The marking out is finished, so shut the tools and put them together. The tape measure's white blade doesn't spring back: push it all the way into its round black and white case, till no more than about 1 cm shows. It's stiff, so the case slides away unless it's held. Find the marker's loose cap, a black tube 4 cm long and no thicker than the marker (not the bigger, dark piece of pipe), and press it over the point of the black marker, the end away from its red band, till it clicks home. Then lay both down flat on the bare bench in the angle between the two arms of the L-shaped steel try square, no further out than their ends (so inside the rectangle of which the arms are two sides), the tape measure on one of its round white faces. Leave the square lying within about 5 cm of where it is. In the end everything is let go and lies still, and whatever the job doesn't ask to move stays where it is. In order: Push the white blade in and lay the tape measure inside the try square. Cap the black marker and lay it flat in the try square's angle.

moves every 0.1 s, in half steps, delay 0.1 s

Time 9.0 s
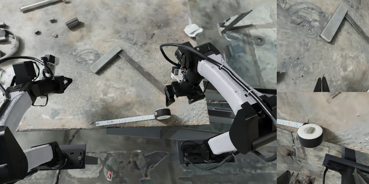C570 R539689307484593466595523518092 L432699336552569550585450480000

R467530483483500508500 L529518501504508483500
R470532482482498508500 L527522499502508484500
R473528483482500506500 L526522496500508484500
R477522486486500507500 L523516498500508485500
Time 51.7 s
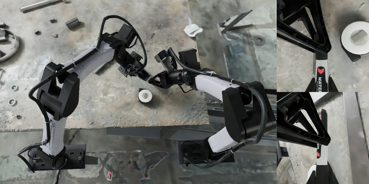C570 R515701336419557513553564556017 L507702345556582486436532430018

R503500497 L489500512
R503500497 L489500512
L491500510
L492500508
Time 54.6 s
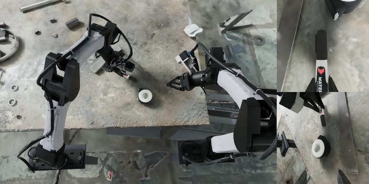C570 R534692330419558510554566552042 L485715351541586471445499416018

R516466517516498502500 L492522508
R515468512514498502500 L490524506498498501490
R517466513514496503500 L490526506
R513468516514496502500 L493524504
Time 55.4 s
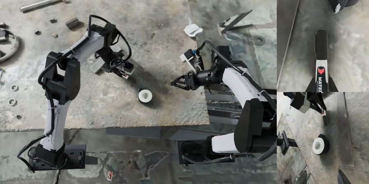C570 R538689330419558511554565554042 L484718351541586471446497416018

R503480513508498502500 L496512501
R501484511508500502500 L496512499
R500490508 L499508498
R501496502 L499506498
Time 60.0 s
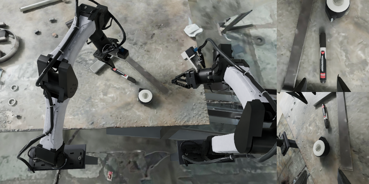C570 R538687331418556513553563557042 L479696355541587471446498416043

L500504498
L500504498
L500504498
L500504500
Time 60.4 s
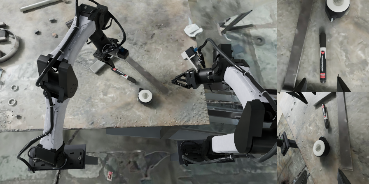C570 R538687331418556513553563557043 L479696355541587471446498416043

L500504500
hold
L500504500
L500504500
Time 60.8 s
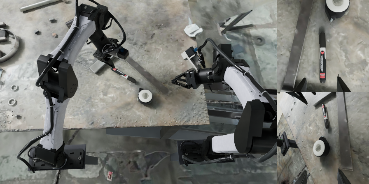C570 R538687331418556513553563557043 L479696355541587471446497416043

done
